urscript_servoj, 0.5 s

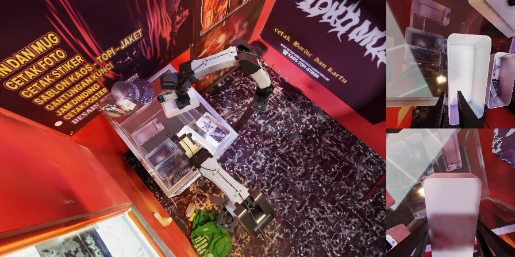R joints 27 125 101 -55 -4 -15, 414 -86 64, 16 15 -97, 68 -73 0, 77. L joints -29 84 53 -40 8 -13, 261 136 87, 22 -29 -93, -33 -92 21, 22. Camera 196 300 1022, 9 -27 -96, -94 -33 0
servoj([0.4734, 2.1732, 1.7710, -0.9520, -0.0664, -0.2689]) # right
rq_move(42) # right
servoj([-0.5071, 1.4605, 0.9304, -0.6980, 0.1456, -0.2252]) # left
rq_move(193) # left

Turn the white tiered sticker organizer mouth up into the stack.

servoj([0.4697, 2.0940, 1.7799, -0.9657, -0.0692, -0.2720]) # right
rq_move(77) # right
servoj([-0.5071, 1.4591, 0.9292, -0.6938, 0.1456, -0.2212]) # left
rq_move(190) # left
